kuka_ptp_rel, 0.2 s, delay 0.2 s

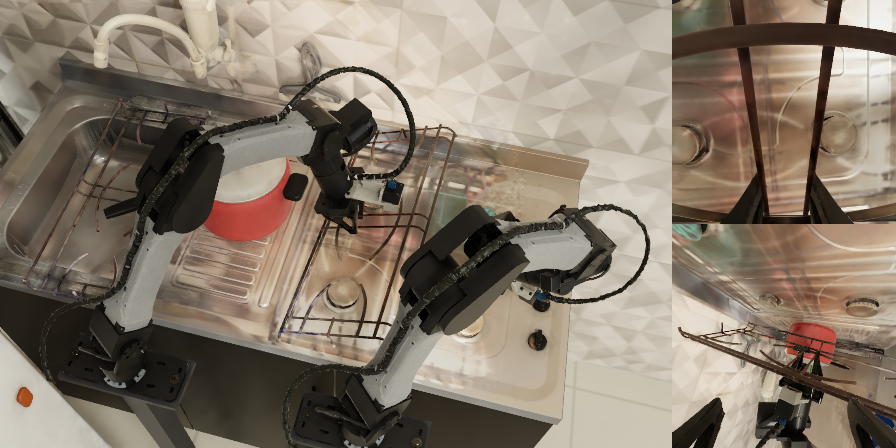R joints -45 107 75 -74 -54 53, 303 -308 186, 46 69 -56, -89 38 -25, 92. L joints -34 125 102 -58 20 56, 346 -103 125, -7 -37 -93, -100 5 5, 32. Camera -329 -245 1112, 55 14 -82, 25 -97 0

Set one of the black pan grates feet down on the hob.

R: PTP_REL {A1 -0.35, A2 0.16, A3 0.07, A4 0.06, A5 0.27, A6 -0.48}
R: GRIP(92.0)
L: PTP_REL {A1 -0.13, A2 2.51, A3 2.65, A4 -2.75, A5 -3.30, A6 0.08}
L: GRIP(0.0)
